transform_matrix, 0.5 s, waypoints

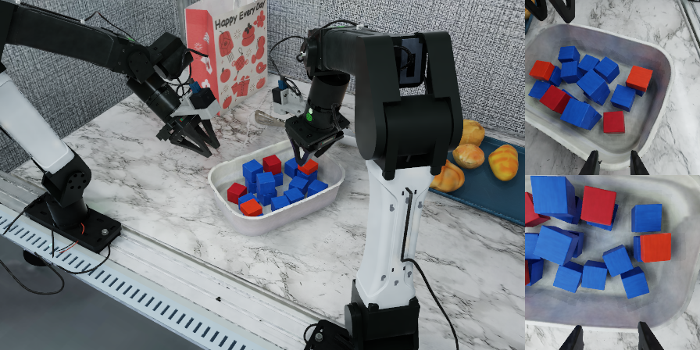R 281 -60 130, 9 20 -98, 92 -40 1, 40. L 210 117 128, 6 -76 -65, -99 4 -14, 25. Camera -366 -326 658, 67 38 -64, 49 -87 0
right matrix: 0.384 0.918 0.094 0.281 0.896 -0.396 0.200 -0.060 0.221 0.008 -0.975 0.130; gripper: 0.040
left matrix: -0.134 -0.989 0.065 0.210 -0.649 0.038 -0.760 0.117 0.749 -0.144 -0.647 0.128; gripper: 0.025

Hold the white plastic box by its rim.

right matrix: 0.063 0.998 0.026 0.316 0.976 -0.067 0.206 -0.069 0.207 0.012 -0.978 0.111; gripper: 0.039
left matrix: -0.524 -0.816 -0.243 0.156 -0.442 0.504 -0.742 0.063 0.728 -0.281 -0.625 0.109; gripper: 0.024
